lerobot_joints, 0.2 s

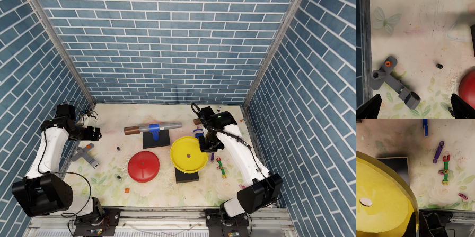R joints 23 88 93 -92 1 17, 242 -208 222, 5 1 -100, 8 -100 0, 4. L joints 16 84 80 -63 7 14, 330 376 200, 40 -1 -92, 0 -100 1, 92. Camera -108 -59 899, 63 -1 -78, 0 -100 2
{"right_j1.pos": 22.5, "right_j2.pos": 87.8, "right_j3.pos": 92.9, "right_j4.pos": -91.9, "right_j5.pos": 0.9, "right_j6.pos": 17.5, "right_grip.pos": 4, "left_j1.pos": 15.9, "left_j2.pos": 84.3, "left_j3.pos": 80.1, "left_j4.pos": -62.5, "left_j5.pos": 7.0, "left_j6.pos": 14.3, "left_grip.pos": 100}

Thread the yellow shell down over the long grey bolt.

{"right_j1.pos": 23.5, "right_j2.pos": 88.8, "right_j3.pos": 90.0, "right_j4.pos": -90.6, "right_j5.pos": 0.3, "right_j6.pos": 16.6, "right_grip.pos": 0, "left_j1.pos": 15.9, "left_j2.pos": 84.3, "left_j3.pos": 80.1, "left_j4.pos": -62.5, "left_j5.pos": 7.0, "left_j6.pos": 14.3, "left_grip.pos": 100}
